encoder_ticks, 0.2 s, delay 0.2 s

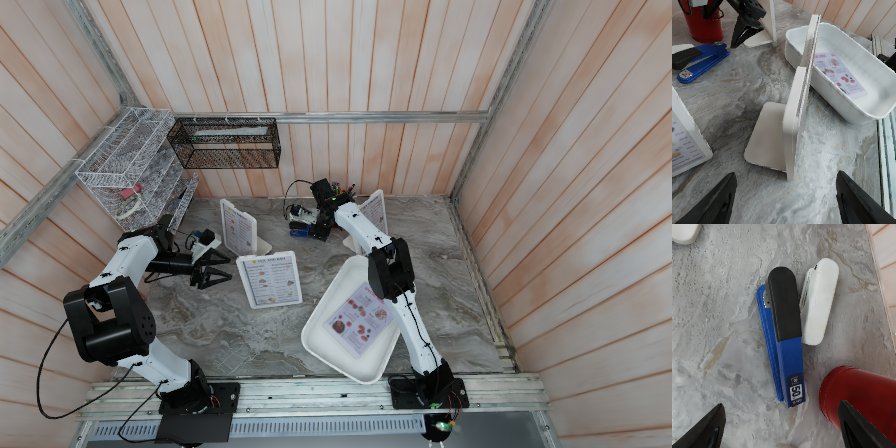R joints 30 142 134 -52 -5 -45, 514 2 96, 38 33 -86, 91 -30 29, 81. L joints 18 96 73 -78 59 87, 295 252 183, 17 -84 -52, -92 -33 23, 72. Camera -119 -61 883, 63 0 -77, -2 -100 -1
2384,3664,3572,1456,1989,1535,81,2257,3141,2876,1158,2714,3043,72

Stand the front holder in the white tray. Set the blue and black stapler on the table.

2381,3672,3584,1440,1968,1546,80,2262,3144,2886,1118,2737,3049,72
